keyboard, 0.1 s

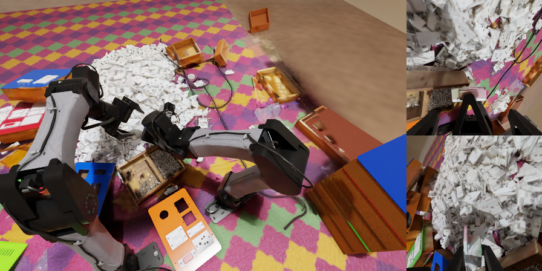R -192 557 409, -57 51 64, 73 67 11, 25. L -235 508 407, 39 84 36, 46 -52 72, 82. Camera 707, 0 82 57, 100 0 0

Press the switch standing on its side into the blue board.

R> x15
